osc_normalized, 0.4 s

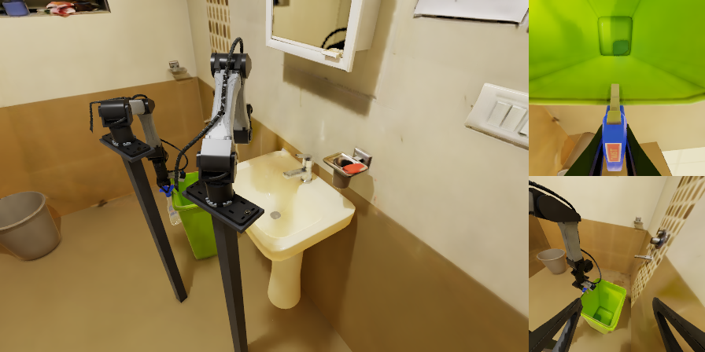R 350 141 156, 22 95 -21, 97 -20 13, 92. L 211 474 -275, 1 1 -100, -54 -84 -1, 25. Camera -319 -622 638, 63 50 -60, 62 -78 0

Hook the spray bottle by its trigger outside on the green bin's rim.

[0.000, 0.000, 0.000, 0.000, 0.000, 0.000, -1.00, 0.018, 0.024, 0.010, 0.015, -0.010, 0.008, -0.36]
